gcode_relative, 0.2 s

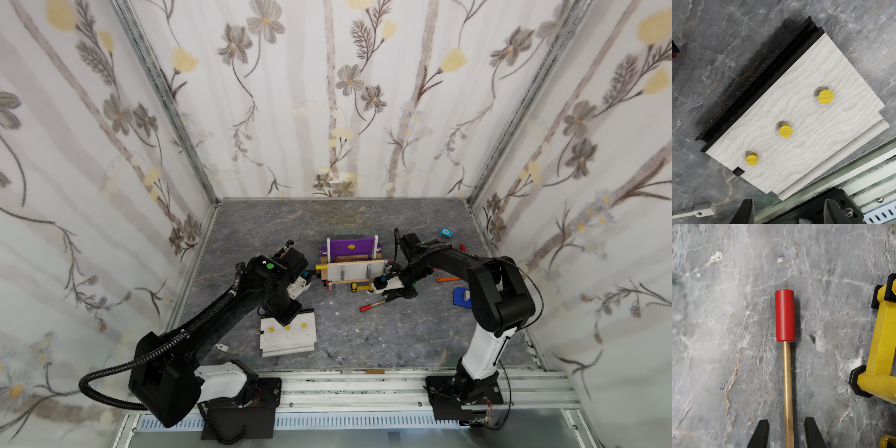R 266 -121 42, -20 50 -84, 94 33 -3, 20. L 168 197 132, 0 -1 -100, -61 -79 1, 39. Camera -127 63 893, 64 -2 -77, -1 -100 1

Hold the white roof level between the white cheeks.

T1 G91 G1 X0.1 Y-0.2 Z-0.4 A0.1 B0.0 C-0.1 S20.4
T2 G91 G1 X0.0 Y0.0 Z0.0 A0.0 B0.0 C0.0 S40.2
